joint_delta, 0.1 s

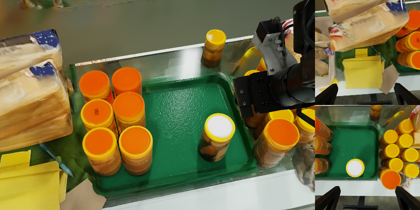R joints -12 72 88 -79 -5 -12, 265 -270 276, 45 0 -89, 2 -100 1, 92. L joints 9 73 93 -82 6 11, 268 257 293, 47 -2 -88, -6 -100 -1, 92. Camera 1 -24 728, 52 -10 -85, -18 -98 0

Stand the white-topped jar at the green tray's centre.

R530412356633479447500 L412421411579497459500
